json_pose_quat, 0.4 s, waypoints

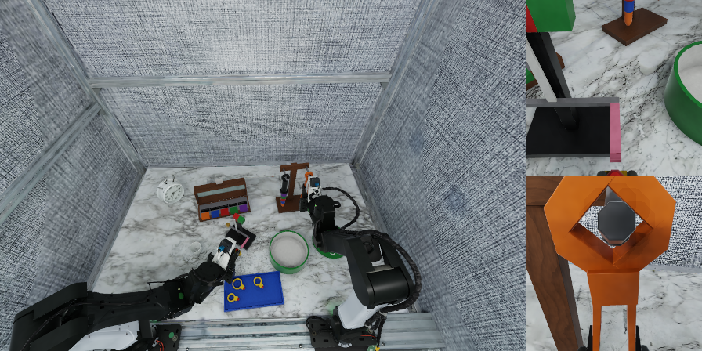R 458 -248 157, 98 10 -19, 11 -99 1, 29. L 228 32 108, 77 -51 -39, -56 -83 -1, 12. Camera -61 -66 846, 66 -1 -76, -3 -100 -1
{"right": {"position": [0.458, -0.248, 0.157], "rotation": [0.029, -0.770, -0.046, -0.636], "gripper": 0.029}, "left": {"position": [0.228, 0.032, 0.108], "rotation": [0.155, 0.797, -0.247, 0.529], "gripper": 0.012}}

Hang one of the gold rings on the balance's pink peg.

{"right": {"position": [0.458, -0.248, 0.156], "gripper": 0.027}, "left": {"position": [0.228, 0.031, 0.114], "rotation": [0.159, 0.792, -0.244, 0.536], "gripper": 0.000}}
